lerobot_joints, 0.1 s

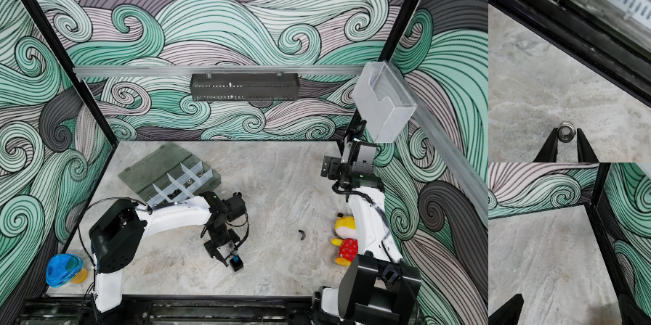R joints -14 78 66 -27 -3 -2, 400 -400 245, 76 -15 -64, -20 -98 0, 92. L joints -53 116 82 -60 27 94, 147 -26 63, -41 -22 -88, -54 84 4, 18. Camera -109 -85 866, 64 1 -76, 1 -100 -1
{"right_j1.pos": -14.4, "right_j2.pos": 78.3, "right_j3.pos": 65.8, "right_j4.pos": -26.7, "right_j5.pos": -2.6, "right_j6.pos": -1.8, "right_grip.pos": 100, "left_j1.pos": -53.4, "left_j2.pos": 116.1, "left_j3.pos": 81.8, "left_j4.pos": -60.4, "left_j5.pos": 27.3, "left_j6.pos": 93.6, "left_grip.pos": 20}

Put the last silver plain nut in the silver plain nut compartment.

{"right_j1.pos": -14.4, "right_j2.pos": 78.3, "right_j3.pos": 65.8, "right_j4.pos": -26.7, "right_j5.pos": -2.6, "right_j6.pos": -1.8, "right_grip.pos": 100, "left_j1.pos": -48.8, "left_j2.pos": 111.4, "left_j3.pos": 80.1, "left_j4.pos": -58.4, "left_j5.pos": 25.5, "left_j6.pos": 88.1, "left_grip.pos": 0}
